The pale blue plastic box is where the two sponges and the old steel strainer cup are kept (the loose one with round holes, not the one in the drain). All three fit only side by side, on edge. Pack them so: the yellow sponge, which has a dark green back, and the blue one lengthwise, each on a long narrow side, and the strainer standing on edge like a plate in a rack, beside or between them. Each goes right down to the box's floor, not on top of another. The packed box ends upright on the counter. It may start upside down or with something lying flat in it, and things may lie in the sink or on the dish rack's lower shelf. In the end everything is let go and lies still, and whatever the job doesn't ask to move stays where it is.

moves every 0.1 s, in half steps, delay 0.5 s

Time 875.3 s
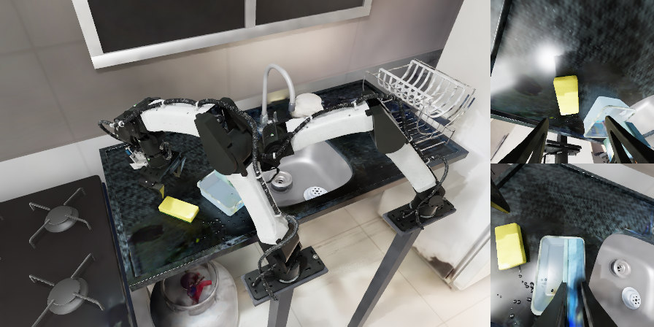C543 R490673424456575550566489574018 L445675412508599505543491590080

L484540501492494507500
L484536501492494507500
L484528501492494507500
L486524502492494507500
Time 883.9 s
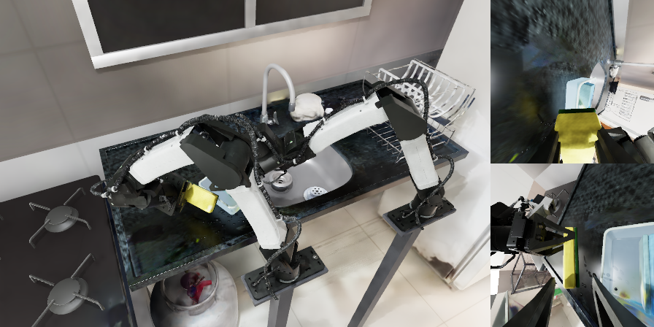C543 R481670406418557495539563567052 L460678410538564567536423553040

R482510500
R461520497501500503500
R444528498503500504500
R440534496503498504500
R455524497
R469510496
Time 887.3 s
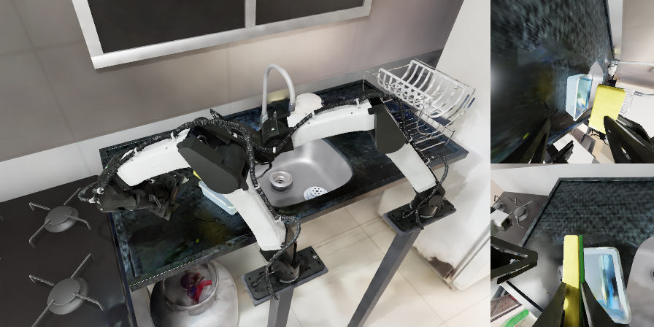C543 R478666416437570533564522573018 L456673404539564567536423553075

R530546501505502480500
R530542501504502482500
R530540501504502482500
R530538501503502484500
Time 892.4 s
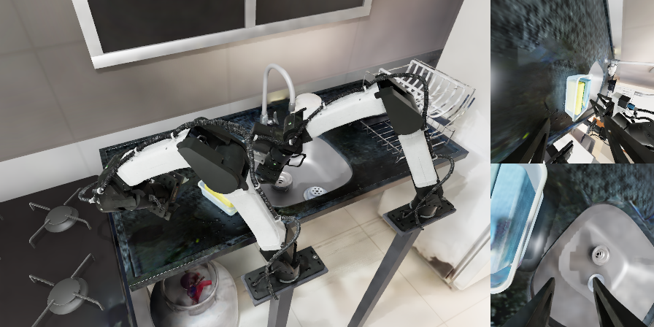C543 R516688437475591534537476590053 L456673404539564567536423553075

R551512524491462491500
R552512522488462492505
R553512523486460491500
R549508518487462494500
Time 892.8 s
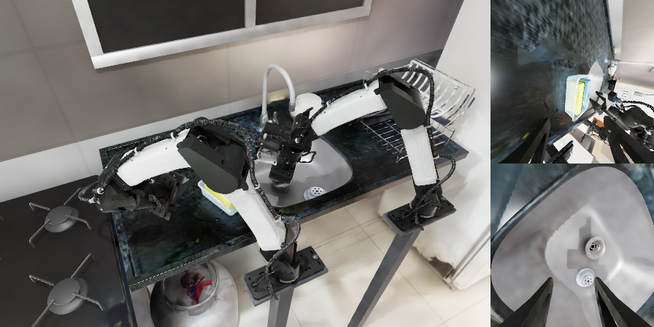C543 R527695443483594530523475594059 L456673404539564567536423553075

R551508517485460495505
R553510514482458496505
R542504509483462499500
R546506510480458500505
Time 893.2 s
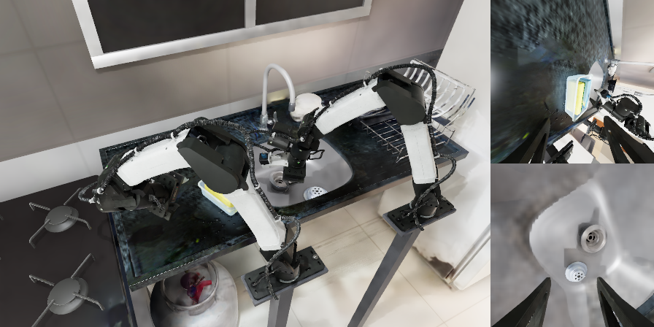C543 R538702449491596525508476597066 L456673404539564567536423553075

R549508508477454498505
R539504501478462499500
R545508499477460498505
R545512493475460497505
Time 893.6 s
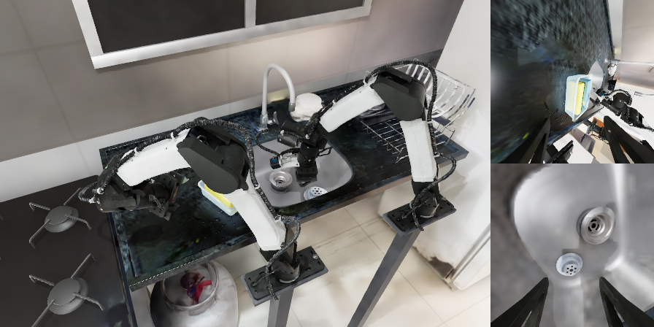C543 R549708455497598519492481598071 L456673404539564567536423553075

R549518490473462496500
R542528486475470497500
R532536475477476498500
R522542466478482496500
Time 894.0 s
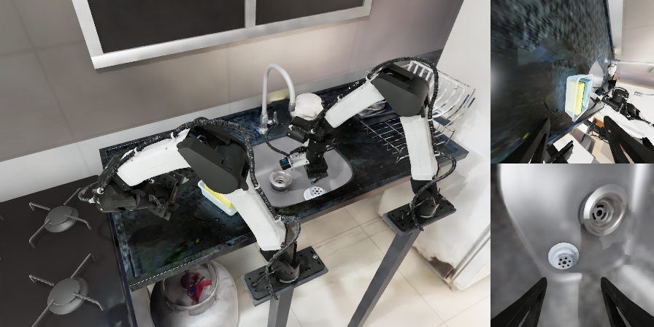C543 R556710460499599513477487597077 L456673404539564567536423553075

R517538468480486500500
R509530476483490503500
R508524477485492504500
R508524477483492503500
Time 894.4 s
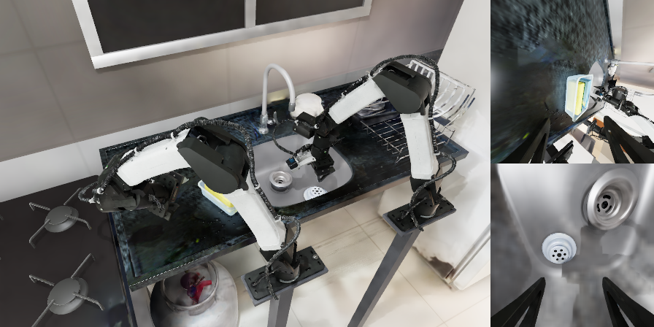C543 R561712463500600509465491593080 L456673404539564567536423553075

R511526476483492503500
R514526475483494503500
R511520476483494503500
R507514475483496503500
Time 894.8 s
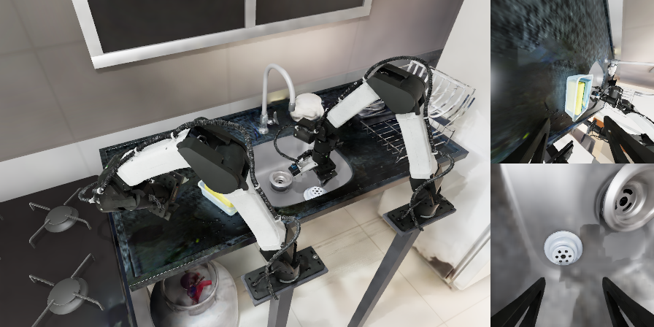C543 R563717462502600506460495591080 L456673404539564567536423553075

R506510474485496504500
R506506474485496504500
R506506474485496504500
R506506474485496504500
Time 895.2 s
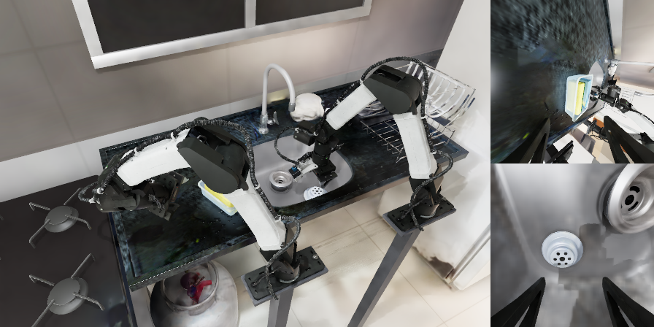C543 R564720463503600506458496591080 L456673404539564567536423553075

R507504477486498502500
R504502482490498502500
R503500488493498501500
R504500491
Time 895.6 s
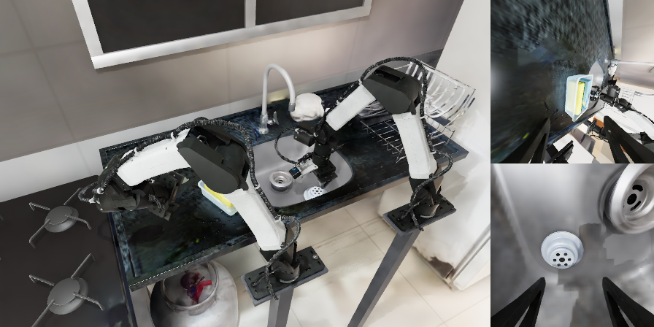C543 R564720463502600505458496591080 L456673404539564567536423553075

R504500495
R506498496
R505500498
R505498498
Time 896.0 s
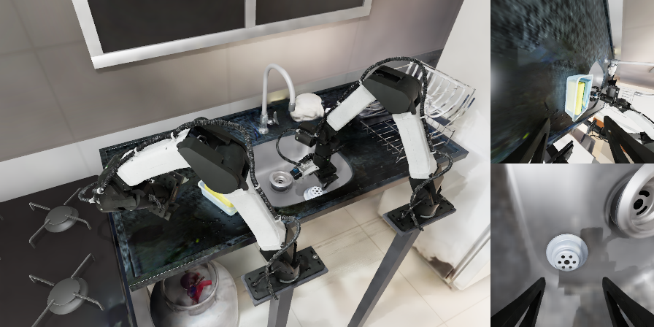C543 R564721460500600501457499590080 L456673404539564567536423553075

R504498500
hold
hold
hold
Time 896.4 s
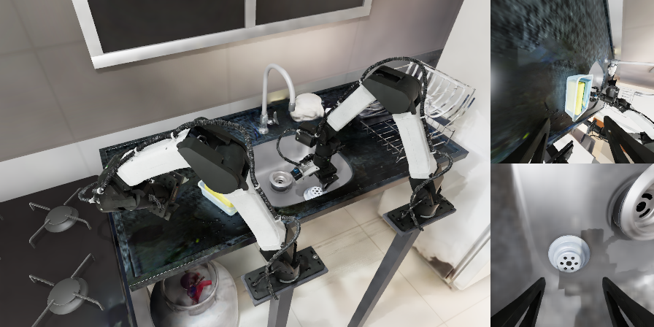C543 R564721460500600499456500590080 L456673404539564567536423553075

hold
hold
R496524498
R495548497503500499500
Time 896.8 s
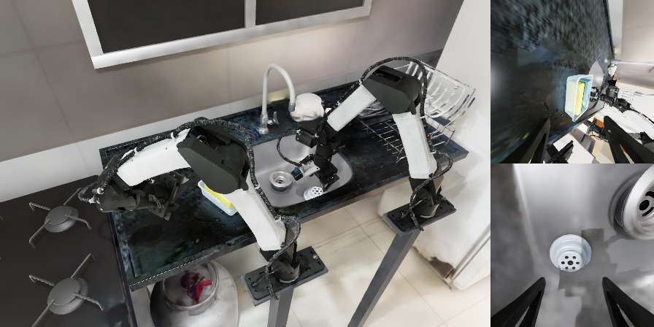C543 R565721459501600499456501590080 L456673404539564567536423553075

R492572498
R487584505
R484564510507502503500
R480538515510502507500
R476516518511502510470
R481510513510502507470
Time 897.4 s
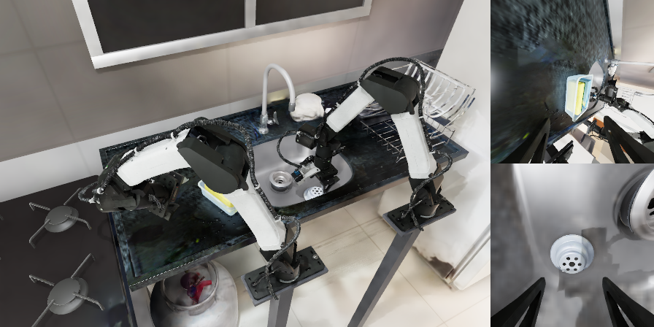C543 R566724459502600497456503590080 L456673404539564567536423553075

R487510509508502506484
R488510507509502504491
R490480502507502508491
R490452498507504510491
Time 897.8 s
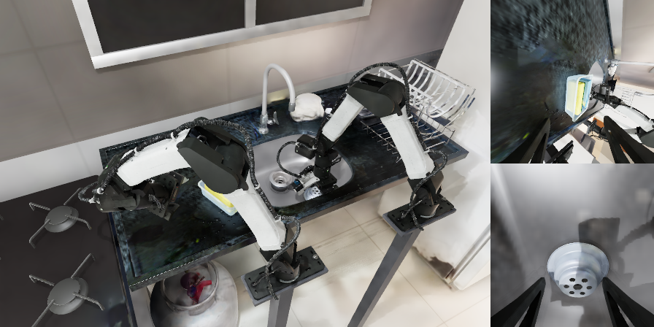C543 R567733458504600496456505590074 L456673404539564567536423553075

R491434496507504510490
R460416497503508526490
R435412492501514540490
R444436487497512534490
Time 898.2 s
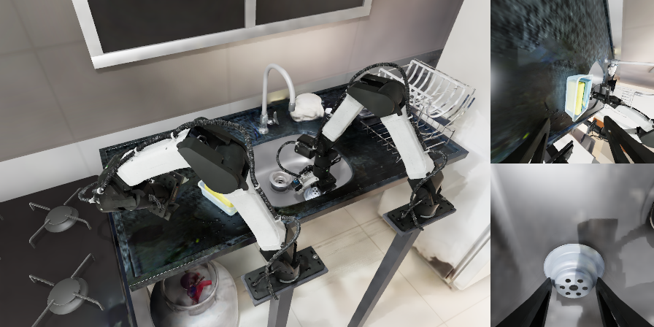C543 R566733458503600497456504590060 L456673404539564567536423553075

R439440480495514540490
R427436477494516546490
R413420473494518555490
R397406480496520565490
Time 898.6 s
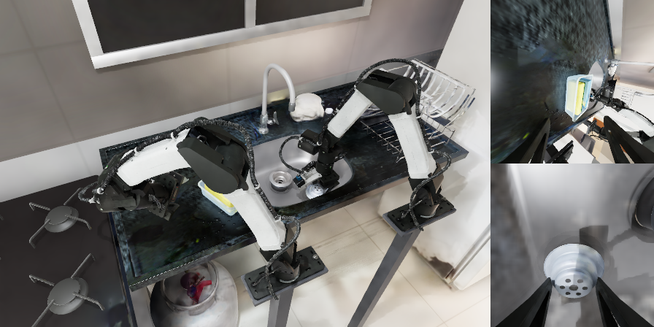C543 R566726457498600498457501590060 L456673404539564567536423553075

R389402483495520568490
R389404481492518569490
R396408482490514564490 L526490510505502498495
R400410482491508562490 L553478518508504497495
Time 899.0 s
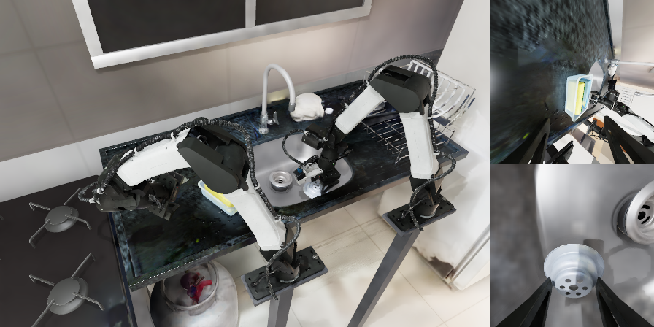C543 R563719452486599493463501593060 L456673404539564567536423553075

R408412488492506556490 L569472521511506496500
R411410487492504556490 L583456530515508496493
R409408486492502556490 L585446535519508498493
R415408484493500554490 L582450532520506496500
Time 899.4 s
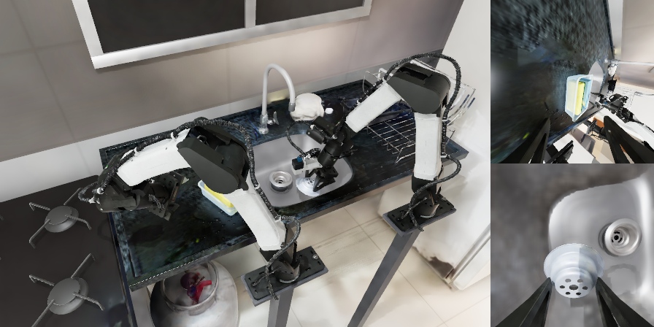C543 R555709448463593491472498596060 L456673404539564567536423553075

R413404484492496556490 L587450532521506492492
R415400483489494557490 L587450532522508490492
R417400483490492555490 L585452531520508490500
R418396482489490557490 L589448531523510489491
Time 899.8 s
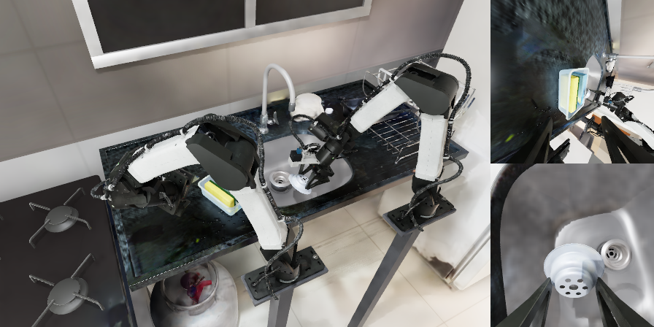C543 R548703445447584487477501597060 L465671406543562566536421550067

R418392477489488557490 L595446529525510485491
R422394479490486555490 L592446525525510485495
R423392475489486557490 L595444524525510483490
R423390475488484558490 L597442523525510483490
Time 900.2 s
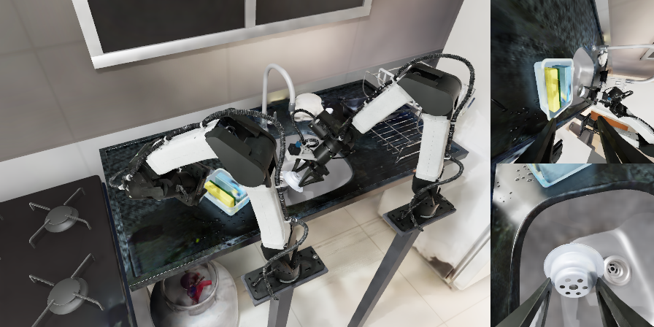C543 R541697442435574481477505597060 L476666411547556568536418543058

R427394477489484557490 L595444522525510483494
R430398476488482554490 L590458529518508480495
R434408476488484550490 L580470533513504477500
R439414476489484548490 L567482536508500477500
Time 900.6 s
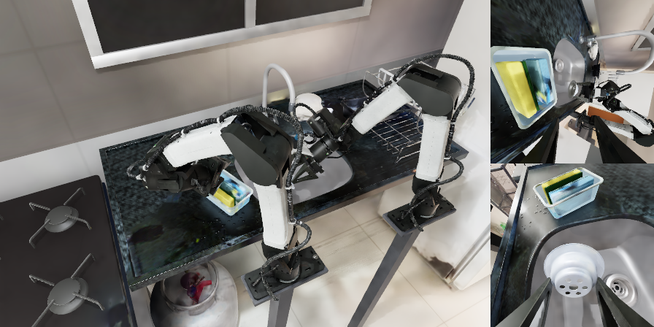C543 R534690439425561473473509596060 L487661415553549569536413534048

R445416481493486543490 L547484531508496484500
R448416484495486544490 L526484521508494488500
R451418486497488540490 L512486512508494493500
R453422487499488539490 L507488508507496494500
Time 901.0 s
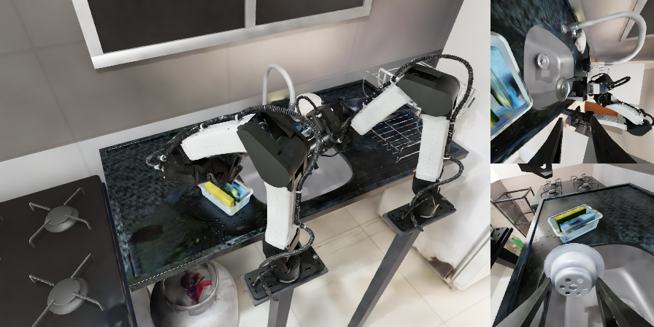C543 R528681436417545466467512594060 L500656419561540569533409524038

R455422488500488538490 L510490502507498494500
R459424489503488537490 L513490501509498495500
R460426490503490537490 L513490501508500497500
R463428489504490535490 L511490501507500499500
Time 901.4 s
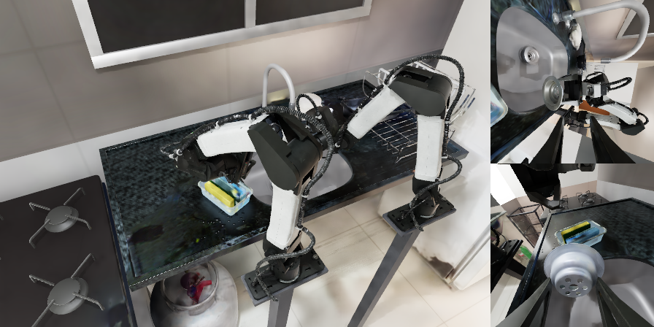C543 R523677433415533460463516592060 L507656423564536568527407524037

R463428489504490535490 L506490501
R467434491505492531490 L503494499
R470438493506492529490
R474444494508494526490
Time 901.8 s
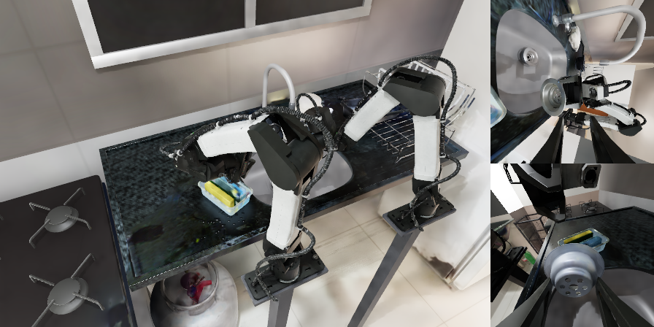C543 R521674432414525457460517590060 L507656424563534569525406523037

R476448495509494524490
R478450496509494524490
R478450496509494524490
R481454498510494522490
